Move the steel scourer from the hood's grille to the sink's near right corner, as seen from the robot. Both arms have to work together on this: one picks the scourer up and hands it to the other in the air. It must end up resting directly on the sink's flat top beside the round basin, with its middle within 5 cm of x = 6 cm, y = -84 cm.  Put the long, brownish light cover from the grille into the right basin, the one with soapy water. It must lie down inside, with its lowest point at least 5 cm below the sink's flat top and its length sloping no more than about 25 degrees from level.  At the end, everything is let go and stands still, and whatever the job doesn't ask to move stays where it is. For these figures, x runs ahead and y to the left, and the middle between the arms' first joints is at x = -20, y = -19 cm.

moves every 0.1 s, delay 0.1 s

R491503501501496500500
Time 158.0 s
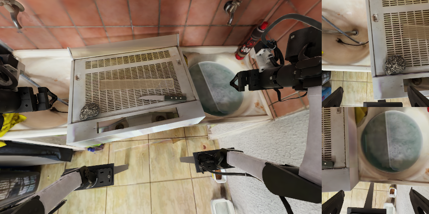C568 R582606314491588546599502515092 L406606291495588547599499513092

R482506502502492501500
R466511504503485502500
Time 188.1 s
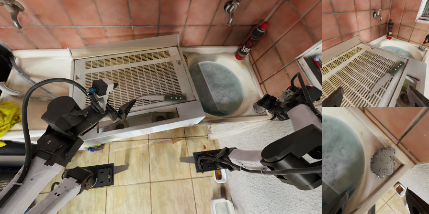C568 R646655311533583545578503438080 L473612303569519570572497430091

R500497501
hold
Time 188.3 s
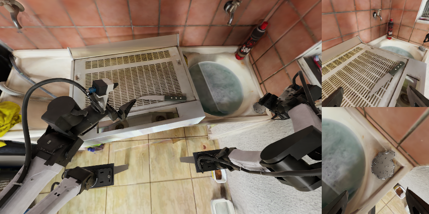C568 R646654311533583545578503438080 L473612303569519570572497430091

hold
hold
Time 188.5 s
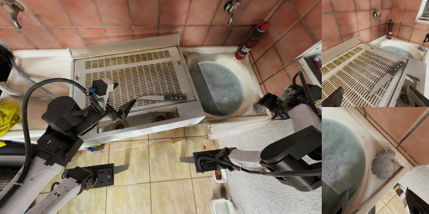C568 R646654311533583545578503438080 L473612303569519570572497430091

hold
hold
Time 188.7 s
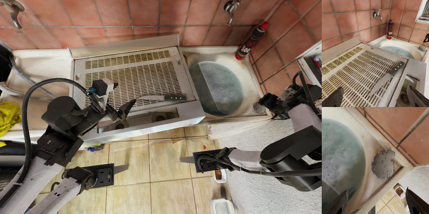C568 R646654311533583545578503438080 L473612303569519570572497430091

hold
hold
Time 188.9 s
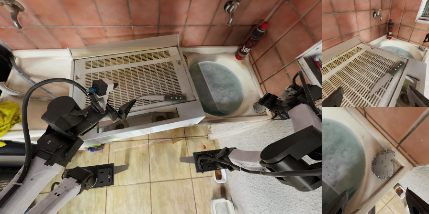C568 R646654311533583545578503438080 L473612303569519570572497430091

hold
hold
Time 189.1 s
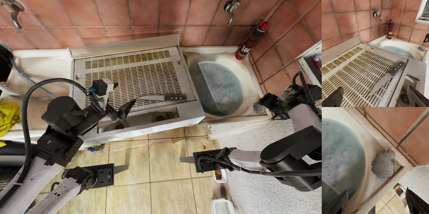C568 R646654311533583545578503438080 L473612303569519570572497430091

hold
hold
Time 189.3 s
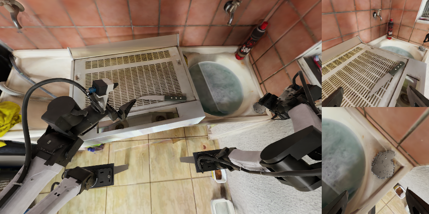C568 R646654311533583545578503438080 L473612303569519570572497430091

hold
hold
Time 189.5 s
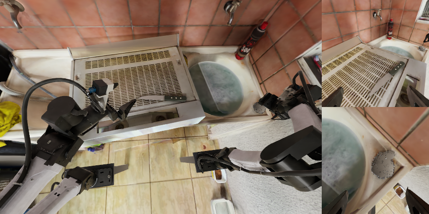C568 R646654311533583545578503438080 L473612303569519570572497430091

done
